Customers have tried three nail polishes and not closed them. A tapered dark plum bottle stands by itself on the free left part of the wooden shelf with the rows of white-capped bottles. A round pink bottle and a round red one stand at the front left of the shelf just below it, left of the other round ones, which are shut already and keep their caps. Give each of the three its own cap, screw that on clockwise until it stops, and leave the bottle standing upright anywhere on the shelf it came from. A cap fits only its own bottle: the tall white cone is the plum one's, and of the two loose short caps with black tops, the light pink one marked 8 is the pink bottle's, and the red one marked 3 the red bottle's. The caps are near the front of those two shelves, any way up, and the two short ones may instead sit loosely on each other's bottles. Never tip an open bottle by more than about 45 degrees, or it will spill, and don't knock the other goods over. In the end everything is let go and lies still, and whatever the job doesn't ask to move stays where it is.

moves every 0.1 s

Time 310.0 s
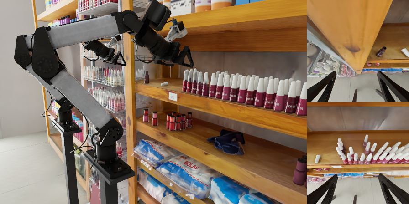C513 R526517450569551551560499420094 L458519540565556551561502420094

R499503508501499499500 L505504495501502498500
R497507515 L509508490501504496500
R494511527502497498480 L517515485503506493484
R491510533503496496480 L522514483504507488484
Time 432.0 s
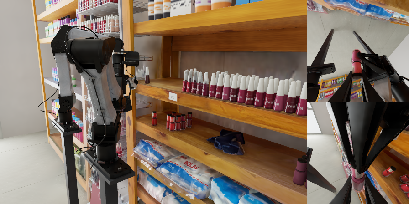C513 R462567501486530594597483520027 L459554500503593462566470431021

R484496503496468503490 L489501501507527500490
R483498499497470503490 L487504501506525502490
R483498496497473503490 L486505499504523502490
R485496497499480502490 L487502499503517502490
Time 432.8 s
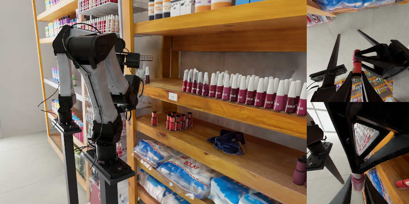C513 R459568499459534584588490547027 L457555499494595468545474415020

R496494503502495500490 L497500503
R497494503502496500490 L498500502
R498494503502497500490
R499494503
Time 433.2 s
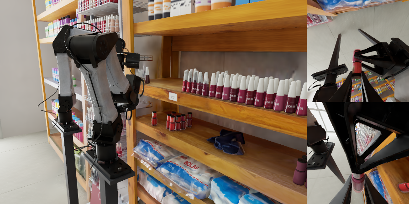C513 R458568500455534583586491550027 L456555499493595469544475414020

R500494502
R500494502
R501494502
R501494502
R501495502
R500495502
R500495502
R500496502
R500496502
R500496502
R500496502
R500496502
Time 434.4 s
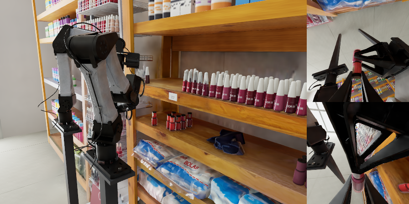C513 R458568500455534583586491550027 L456555499493595469543475413020

R500496502 L501493502501499499514
R500496502 L502487504501499498511
R500497501 L502484504500498497507
R500509496497501501490 L501486500499499497500
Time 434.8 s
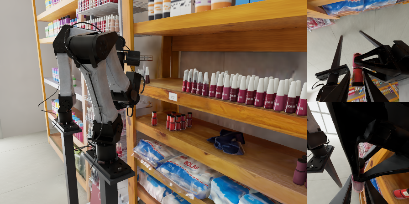C513 R458562502454528584585485551027 L457553501495596472543477413031

R500515494494502501490 L498490498498499499500
R500517493492502502490 L497491497497499499500
R500517493492502502490 L497491496497499499500
R499516494495509500490 L496493496494492500500
